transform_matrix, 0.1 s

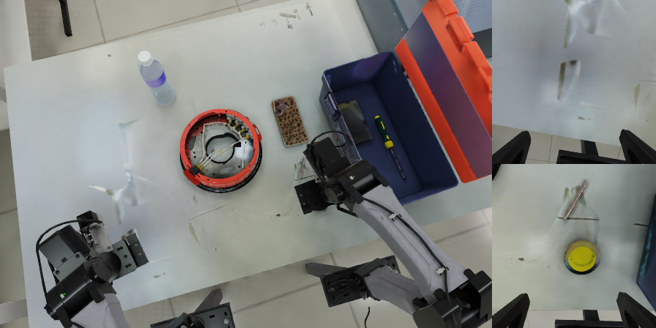R 240 -166 117, 10 0 -100, 4 -100 1, 89. L 219 326 162, 24 4 -97, 20 -98 1, 89. Camera 153 49 949, 24 -7 -97, -26 -97 0
right matrix: 0.994 0.039 0.098 0.240 0.040 -0.999 -0.005 -0.166 0.098 0.008 -0.995 0.117; gripper: 0.089
left matrix: 0.951 0.200 0.238 0.219 0.195 -0.980 0.042 0.326 0.242 0.007 -0.970 0.162; gripper: 0.089

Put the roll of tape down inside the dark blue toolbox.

right matrix: 0.980 0.020 0.198 0.248 0.021 -1.000 -0.001 -0.170 0.198 0.005 -0.980 0.105; gripper: 0.090
left matrix: 0.950 0.200 0.239 0.219 0.195 -0.980 0.042 0.326 0.242 0.006 -0.970 0.162; gripper: 0.090
